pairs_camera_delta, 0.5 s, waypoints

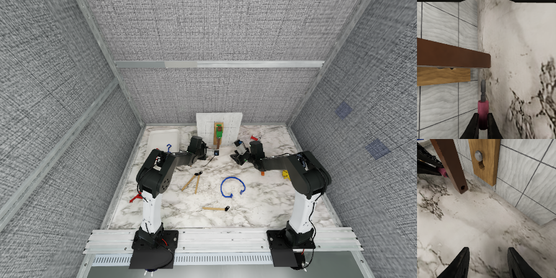R 164 98 907, -60 -8 80, 69 -55 46, 45. L -6 69 923, 45 -9 89, 0 100 10, 11. Camera 796, 0 -64 -77

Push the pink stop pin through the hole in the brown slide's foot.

R: position x=+0 y=+0 z=+0 rotation rx=+0.1 ry=+0.0 rz=+0.0 grip=+1 | L: position x=+1 y=-2 z=-3 rotation rx=+0.4 ry=+0.2 rz=-0.1 grip=-11
